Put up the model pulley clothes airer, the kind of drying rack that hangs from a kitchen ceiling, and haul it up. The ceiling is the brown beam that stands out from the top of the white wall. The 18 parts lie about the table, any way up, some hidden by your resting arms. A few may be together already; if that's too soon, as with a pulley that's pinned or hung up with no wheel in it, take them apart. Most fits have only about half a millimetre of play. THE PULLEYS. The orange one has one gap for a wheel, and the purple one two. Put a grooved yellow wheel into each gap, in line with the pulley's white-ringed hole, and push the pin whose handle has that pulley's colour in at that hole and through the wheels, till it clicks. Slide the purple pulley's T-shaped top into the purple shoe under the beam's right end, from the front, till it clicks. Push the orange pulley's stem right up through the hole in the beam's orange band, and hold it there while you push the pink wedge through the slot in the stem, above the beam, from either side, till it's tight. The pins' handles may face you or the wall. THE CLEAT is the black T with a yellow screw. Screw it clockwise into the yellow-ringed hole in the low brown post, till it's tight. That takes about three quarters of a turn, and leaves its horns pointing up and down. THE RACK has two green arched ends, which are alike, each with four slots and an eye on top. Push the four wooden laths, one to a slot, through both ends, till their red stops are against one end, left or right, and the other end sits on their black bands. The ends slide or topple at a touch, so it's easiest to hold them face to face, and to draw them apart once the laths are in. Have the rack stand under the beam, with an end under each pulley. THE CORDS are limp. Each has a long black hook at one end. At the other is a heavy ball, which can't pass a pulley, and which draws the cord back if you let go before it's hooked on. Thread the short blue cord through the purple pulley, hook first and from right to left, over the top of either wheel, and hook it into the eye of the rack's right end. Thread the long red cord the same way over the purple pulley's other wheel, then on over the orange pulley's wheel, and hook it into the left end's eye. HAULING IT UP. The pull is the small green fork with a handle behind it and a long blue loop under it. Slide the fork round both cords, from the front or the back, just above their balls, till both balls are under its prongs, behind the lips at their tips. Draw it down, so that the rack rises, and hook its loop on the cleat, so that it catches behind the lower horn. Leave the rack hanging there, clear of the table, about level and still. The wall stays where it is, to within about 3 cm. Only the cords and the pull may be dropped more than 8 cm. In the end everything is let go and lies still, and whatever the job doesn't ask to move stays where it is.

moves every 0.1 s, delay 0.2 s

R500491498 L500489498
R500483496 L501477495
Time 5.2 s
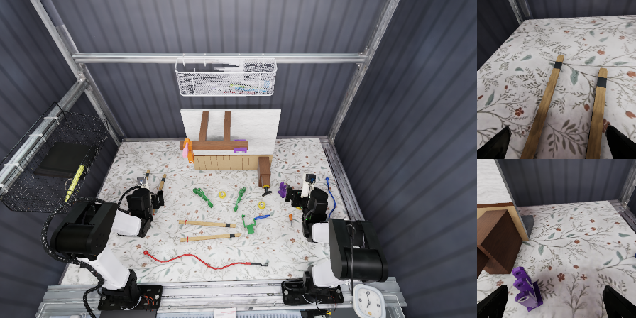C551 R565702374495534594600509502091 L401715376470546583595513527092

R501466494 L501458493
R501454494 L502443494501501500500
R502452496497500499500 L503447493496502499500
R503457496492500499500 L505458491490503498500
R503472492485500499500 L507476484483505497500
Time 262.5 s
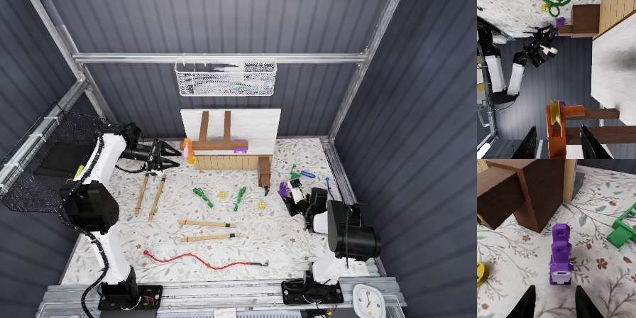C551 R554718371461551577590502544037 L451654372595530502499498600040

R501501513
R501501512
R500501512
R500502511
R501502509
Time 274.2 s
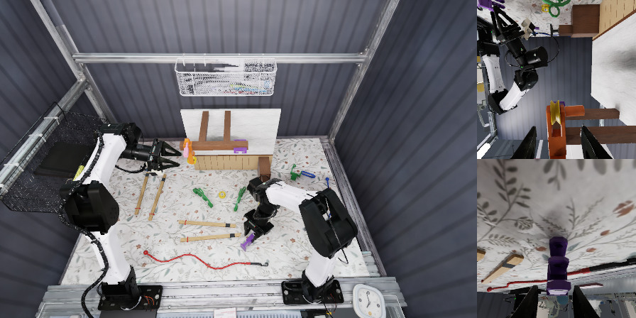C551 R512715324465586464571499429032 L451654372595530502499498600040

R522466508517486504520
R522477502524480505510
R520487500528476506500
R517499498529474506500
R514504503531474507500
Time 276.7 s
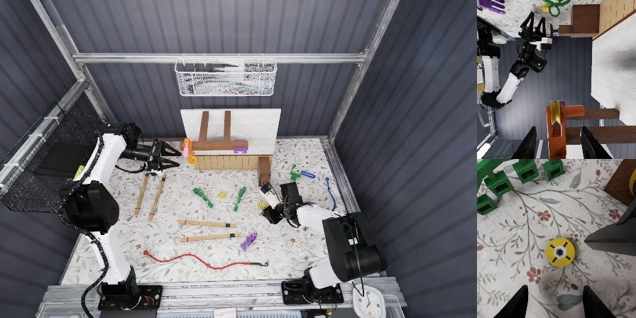C551 R532721355461581543578504563052 L451654372595530502499498600040

R496491513507500502500
R496492512507500502500
R497493511506500502500
R497494508505500502500
R498497505503500501500
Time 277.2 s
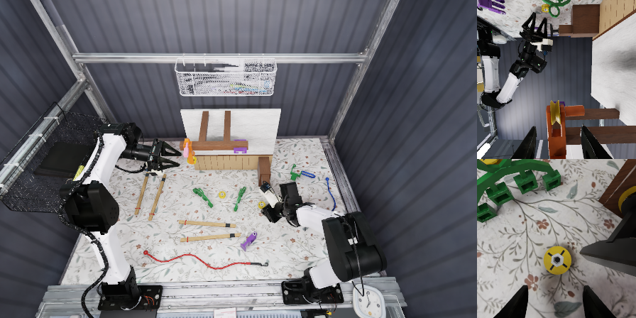C551 R532720357460579547578502563052 L451654372595530502499498600040

R499499502
hold
hold
hold
hold
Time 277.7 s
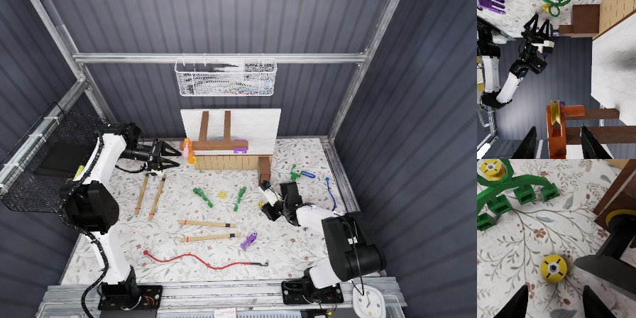C551 R531719359459577550578500563052 L451654372595530502499498600040

R498503501
R496506503
R494509506
R494508508
R495504510
R496501511502502501500
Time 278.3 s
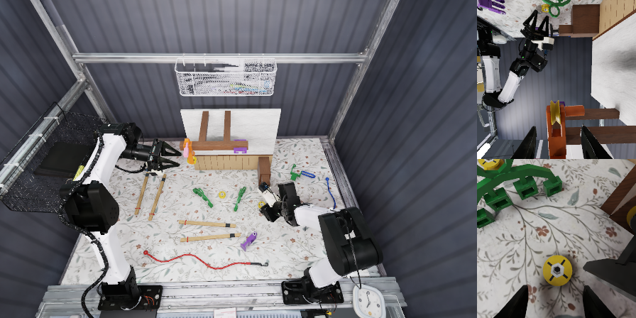C551 R530722359459578548577501564052 L451654372595530502499498600040

R496499512503502501500
R496500513503502501500
R496499512503502501500
R497500511
R498500508
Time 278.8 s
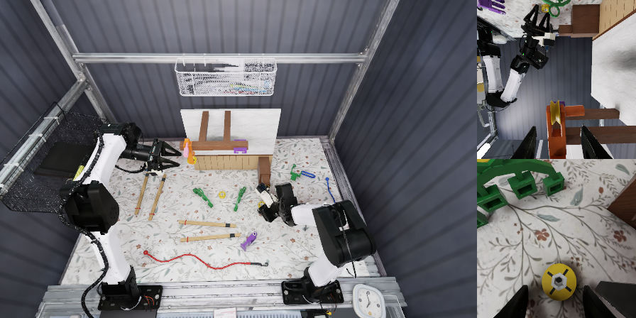C551 R528725361459577548577501564052 L451654372595530502499498600040

R500500506
R501501504
R501501503
R501501503
R501501503
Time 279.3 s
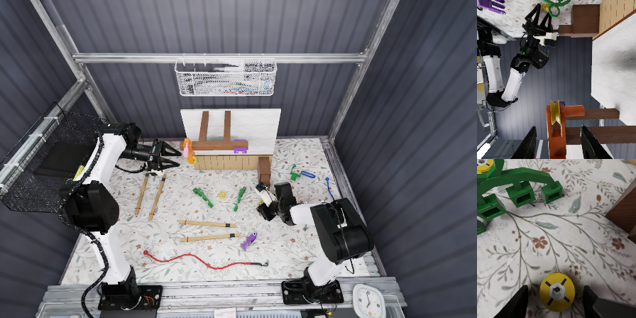C551 R527724362458576550577500564052 L451654372595530502499498600040

R502501502
hold
hold
hold
hold
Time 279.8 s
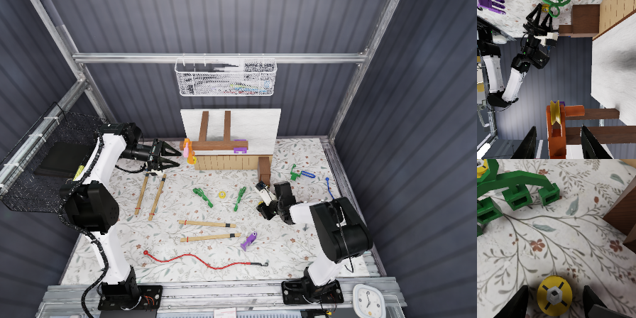C551 R527724363459576550577500563052 L451654372595530502499498600040

hold
R501501499499500500460
R501501499499500500460
R501501499499500500467
R500500499500500500469
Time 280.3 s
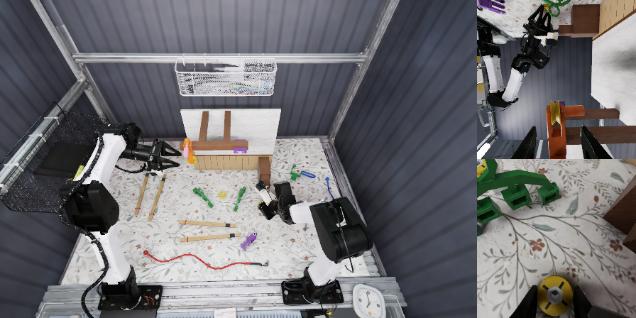C551 R527725363459576550578500563032 L451654372595530502499498600040

R500500499500500500469
R500500499500500500469
R501488499
R501476498
R508470486
R512465479
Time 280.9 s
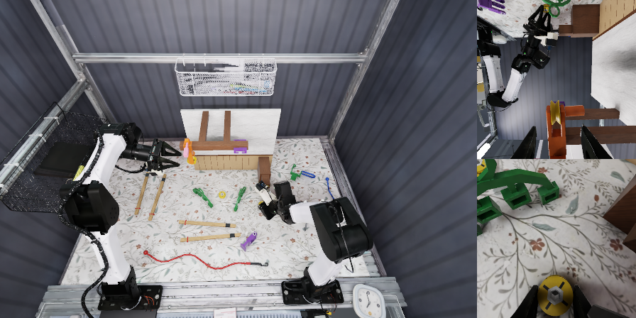C551 R528724363460577549578501563032 L451654372595530502499498600040

R514469475503499502490
R520484467
R523495463
R524497461500496501490
R518497485502495502490
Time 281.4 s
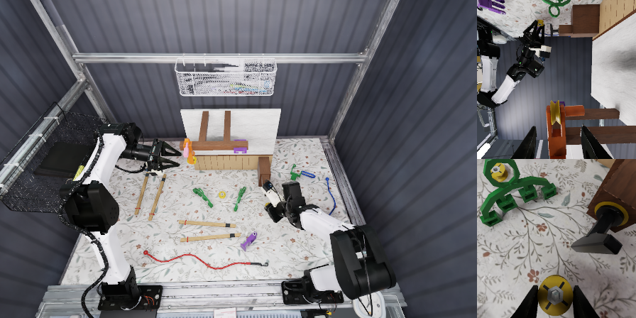C551 R536715353462578550580500560032 L451654372595530502499498600040

R510497508503494502490
R502498516503494503490
R496500517505494503490
R492499517508494504490
R491502516509495504490
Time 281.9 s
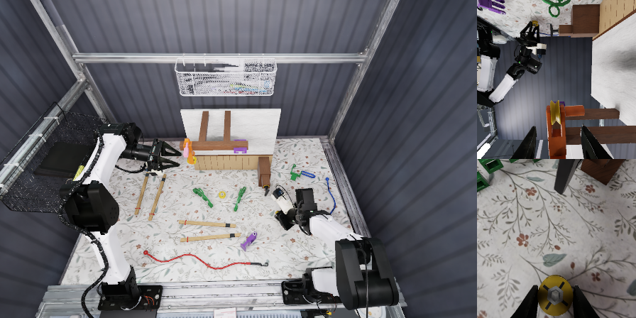C551 R543718349464581546580502560032 L451654372595530502499498600040

R492500515509496504490
R493499512509496504490
R493499509508496504490
R493501507507497504490
R494500506506497504490
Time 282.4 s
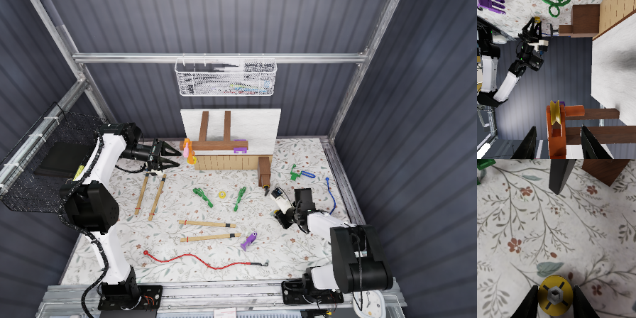C551 R543722351463580547579501562032 L451654372595530502499498600040

R494498506506497504490
R494497507506497504490
R494497506506497503490
R494498505506497503490
R494499503505497503490
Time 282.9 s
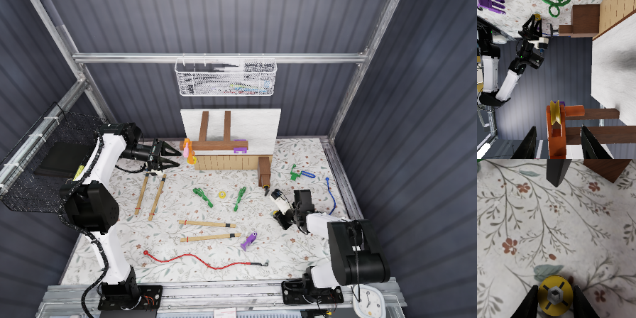C551 R543724352462580547579501562032 L451654372595530502499498600040

R494500502505497503490
R495500501504497503490
R495500500503497503490
R495500499502497502490
R496500498502498502490
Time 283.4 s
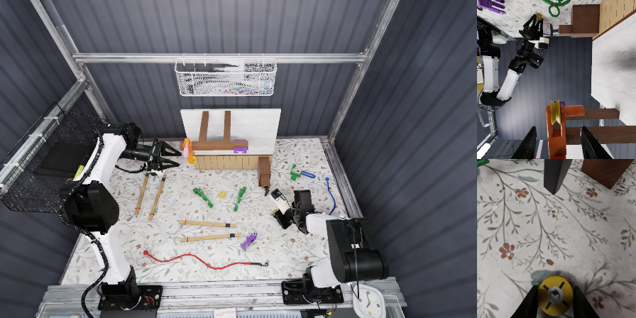C551 R542724353461578549578499562032 L451654372595530502499498600040

R496500498502498502490
R496500498502498502490
R497500498
R498500498
R498500499
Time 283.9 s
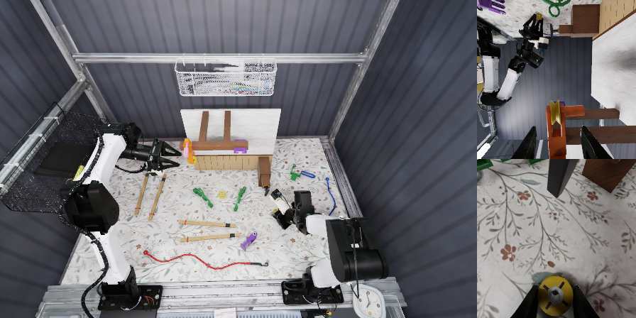C551 R542724354460576551578499563032 L451654372595530502499498600040

hold
hold
hold
R500500500499500500517
R500500500499500500517
R500500500499500500516
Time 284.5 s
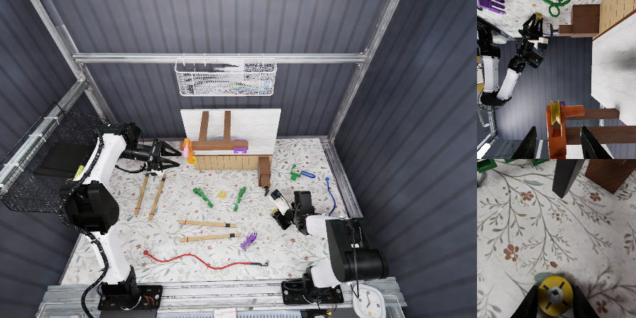C551 R541724353459576551577499564032 L451654372595530502499498600040

hold
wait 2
R501499500
R502499500
R503496498
R505493496
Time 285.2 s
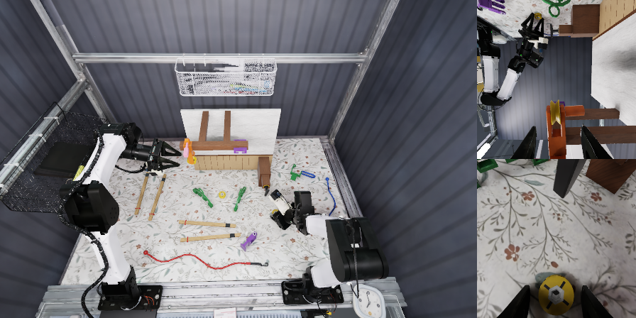C551 R541725353458576550577500564048 L451654372595530502499498600040

R508487492
R510481491
R511474489503500500500
R511471488503499500500
R497469485499501499500
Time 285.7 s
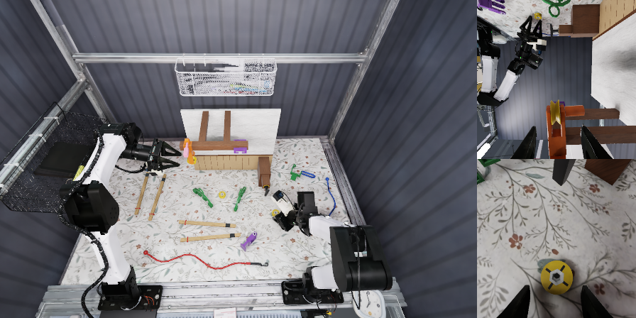C551 R544721349460578548578501563048 L451654372595530502499498600040

R482468484494502498500
R468473488493505497500
R465481492492510495500
R471489495493514495500
R472490499495517495500
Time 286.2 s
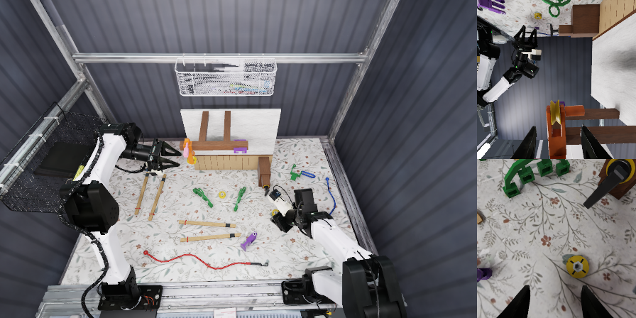C551 R537712343459580543575503566048 L451654372595530502499498600040

R472488504498519496500
R467487505500519496500
R479487509503517498500
R478487512502517498500
R474486512501516498500
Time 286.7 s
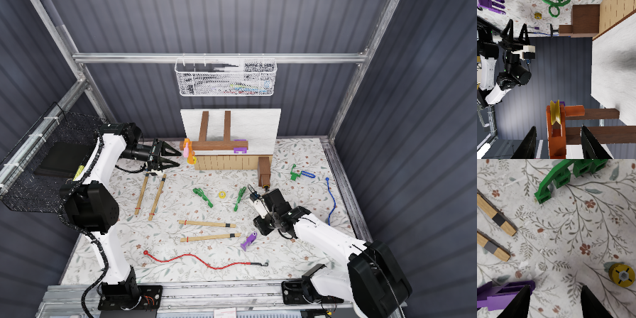C551 R519710337469588537580504560048 L451654372595530502499498600040

R462485511500515498500
R469485510501513500500
R472486512500514499500
R471486513499514498500
R463485515498514498500
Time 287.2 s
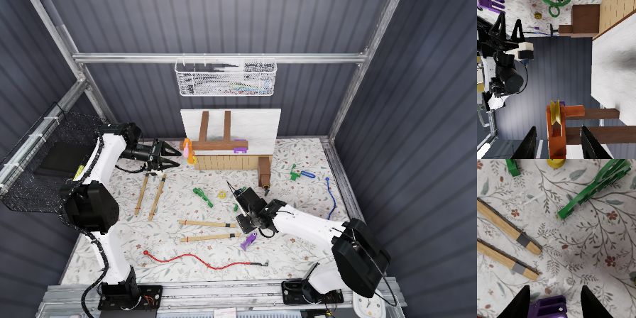C551 R508709338476591535585503552048 L451654372595530502499498600040

R470486511500511499500
R474489516500511498500
R474492521500511497500
R466492526500511497500
R474493534501509498500
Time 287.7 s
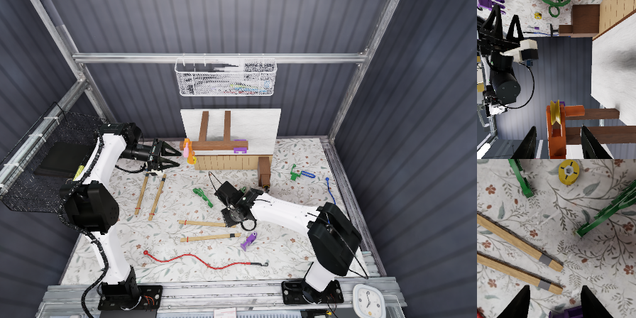C551 R494706343483594530591503542048 L451654372595530502499498600040

R487493540502507498500
R496494546503506498500
R500494539503505499500
R500498539504502499500
R499501539504500499500
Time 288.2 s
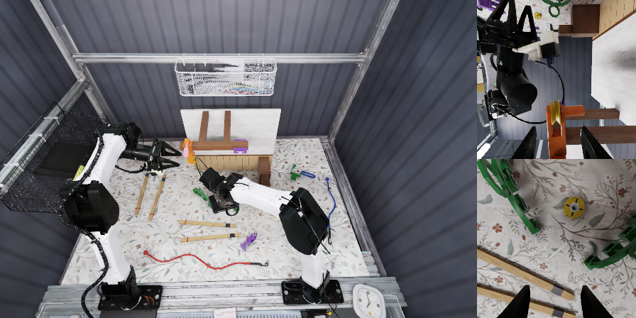C551 R486706356488595529594502534048 L451654372595530502499498600040

R497502544504500500500
R498501537504500501500
R499505528504500501500
R497507519504499501500
R494509518504499501500
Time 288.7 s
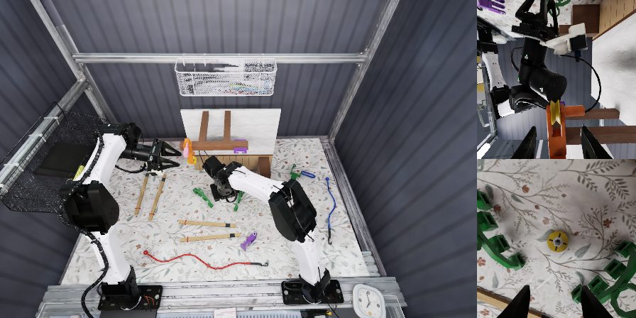C551 R487710368490595529594500533048 L451654372595530502499498600040

R492508519505499502500
R491503519506500503500
R492499519506501504500
R492498518507501504500
R493500517506501503500
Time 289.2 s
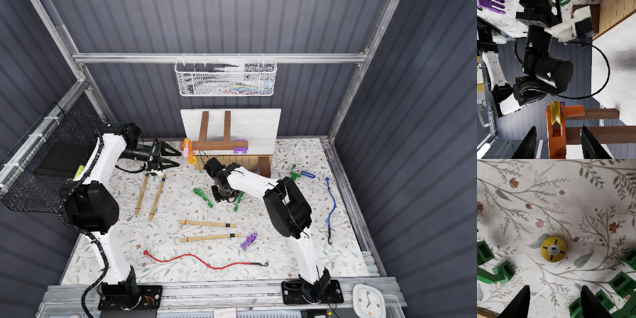C551 R486716369491596526594499535048 L451654372595530502499498600040

R493502516506501503500
R494504515505501502500
R495500514506501503500
R496498513506501502500
R496495513506501502500
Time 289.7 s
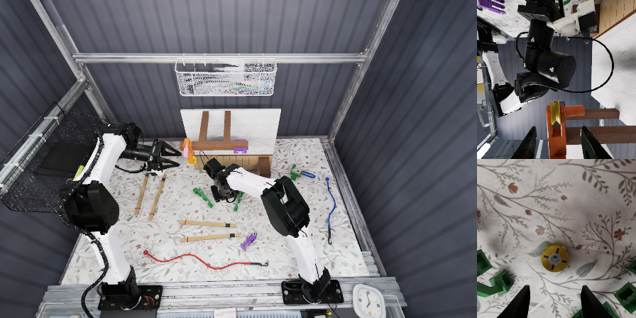C551 R486718371490596527594500535048 L451654372595530502499498600040

R498496511505501502500
R498496511505501502500
R498496511505501502500
R499497509504501501500
R500498506
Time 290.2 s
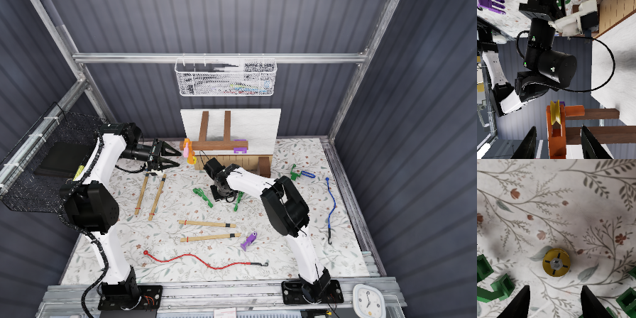C551 R485718372488595529594501534048 L451654372595530502499498600040

R501499504
R502499502
hold
hold
hold
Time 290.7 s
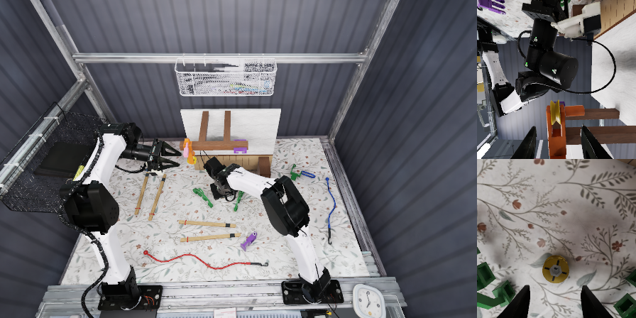C551 R484717374488594532594501534048 L451654372595530502499498600040

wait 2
R500504501
R500508502
R499512504
R498515504
R498516503
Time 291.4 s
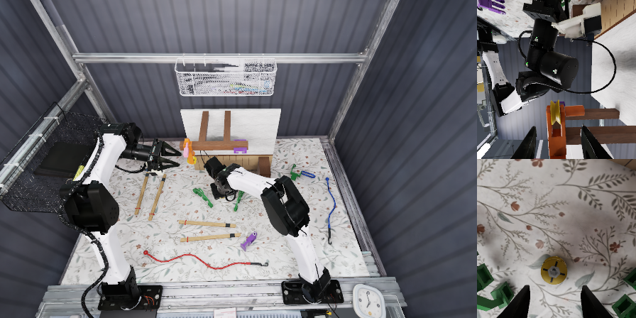C551 R484718375488594533594500534048 L451654372595530502499498600040

R498514503
R498512503
R498512504
R498512503
R498512502
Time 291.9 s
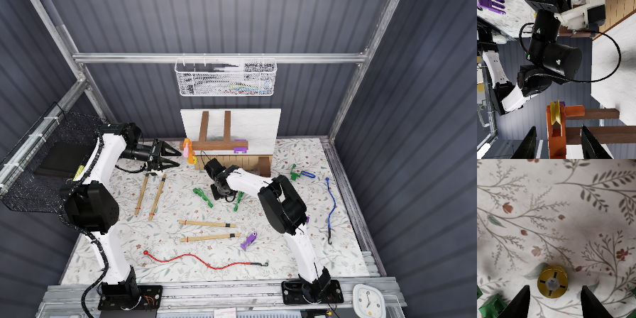C551 R484722376488594532594500534048 L451654372595530502499498600040

R498509501
R498506500
R499504500
R499504500
R499504500
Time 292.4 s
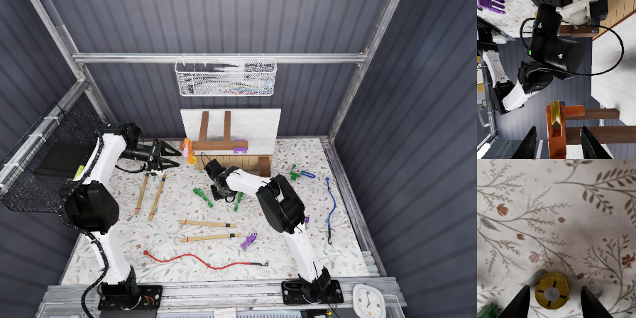C551 R484724377489594532594500534048 L451654372595530502499498600040

R499504499
R499504499
R499503500
hold
hold
hold
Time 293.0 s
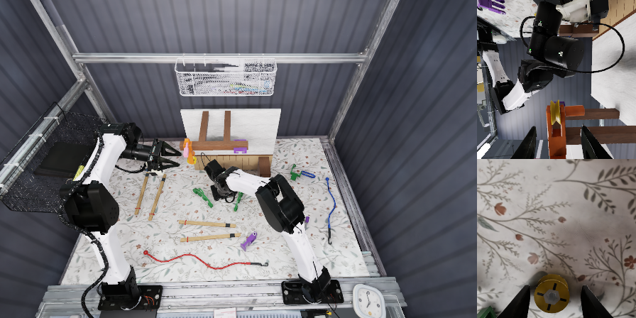C551 R484725377489594532594500534048 L451654372595530502499498600040

R499500499
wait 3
R499500499500499500460
R499500499500499500460
R500500499500499500469
R500500499500500500469
R500500499500500500469
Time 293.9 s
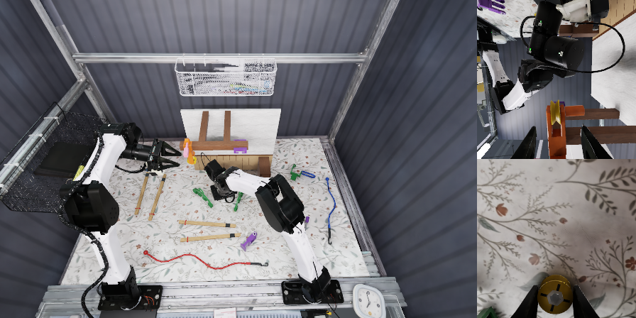C551 R484725377488594532594500534032 L451654372595530502499498600040

R500487498
R500474498
R504458483499498500490
R507442469500496500490
R511439461501495502490
R512444456502494503490
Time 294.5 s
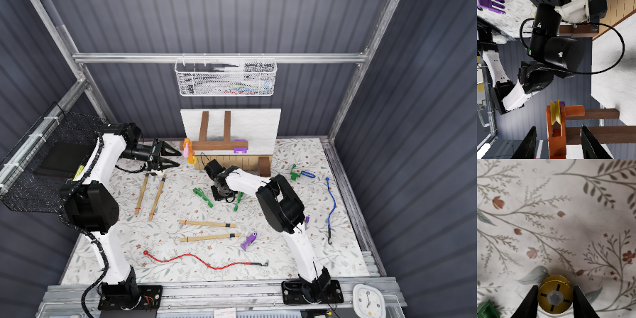C551 R485723375490595530594499534032 L451654372595530502499498600040

R514458455501495502490
R512475468500496500490
R512479468500496500490
R512477466501496501490
R515473459501496502490
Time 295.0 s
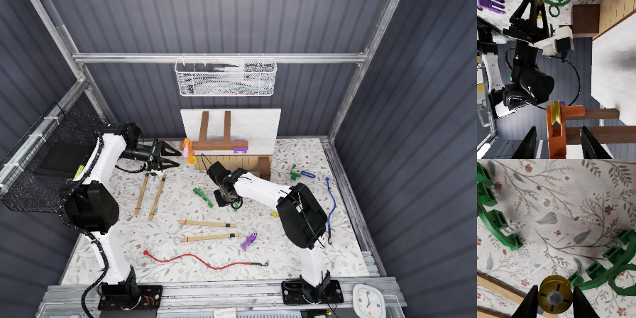C551 R490709360488595529591499540032 L451654372595530502499498600040

R509472469502497503490
R513474472502495503490
R520480471501494502490
R528483464500492501490
R518483473501493501490
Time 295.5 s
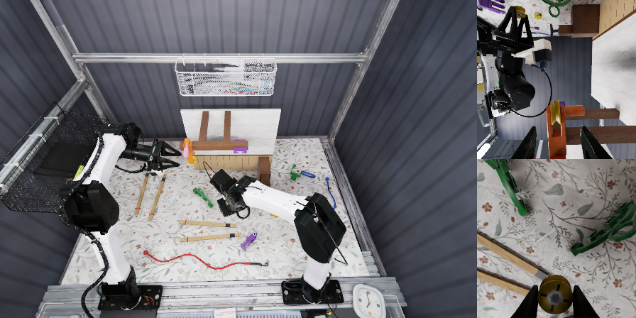C551 R496704347486595528589500546032 L451654372595530502499498600040

R519491491502492502490
R524503507502491502490
R532512514501489501490
R523503514503491502490
R511501519505490505490
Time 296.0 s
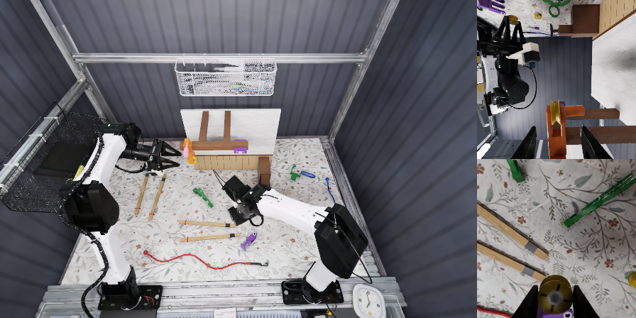C551 R508707342486596524585499553032 L451654372595530502499498600040

R506505522506489506490
R509511526505489505490
R509509523504492504490
R502514515503492503490
R498516508503493503490
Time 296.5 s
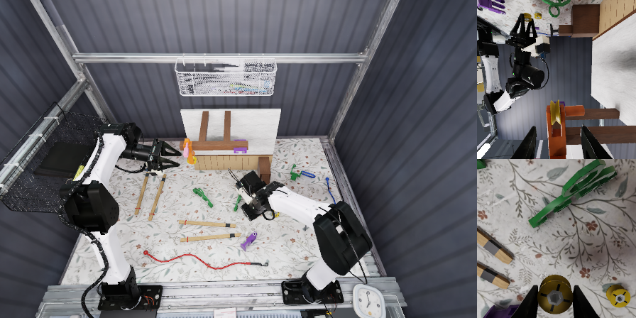C551 R516712350482595525581500559032 L451654372595530502499498600040

R497518506502495503490
R497513506502496503490
R497509507503498503490
R496506506503499503490
R496506504502499503490
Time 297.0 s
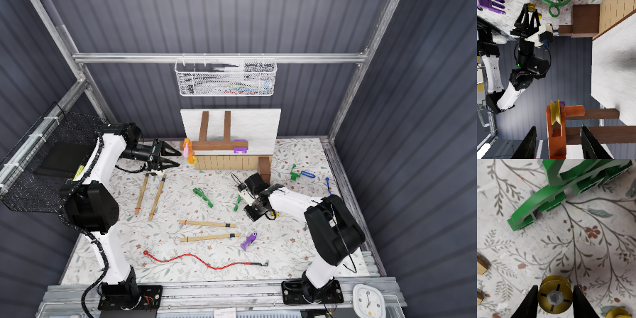C551 R516720352480595524577500564032 L451654372595530502499498600040

R497506503
R497504502
R497502502
R498501502
R498502502
